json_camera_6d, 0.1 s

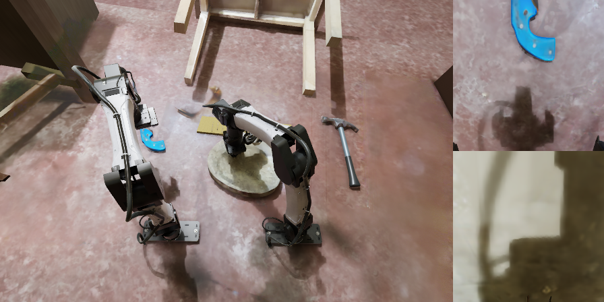R 27 6 954, 0 52 85, 26 82 -50, 21. L -294 -77 801, -11 28 95, 94 -27 19, 91. Camera 915, 2 -48 -88
{"right": {"position": [0.027, 0.006, 0.954], "rotation": [0.967, -0.216, 0.137, 0.256, 0.825, -0.504], "gripper": 0.021}, "left": {"position": [-0.294, -0.077, 0.801], "rotation": [-0.313, -0.920, 0.236, 0.943, -0.273, 0.188], "gripper": 0.091}}

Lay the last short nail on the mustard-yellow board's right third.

{"right": {"position": [0.022, 0.006, 0.942], "rotation": [0.975, -0.183, 0.125, 0.221, 0.846, -0.486], "gripper": 0.021}, "left": {"position": [-0.294, -0.077, 0.801], "rotation": [-0.312, -0.921, 0.235, 0.944, -0.272, 0.187], "gripper": 0.092}}
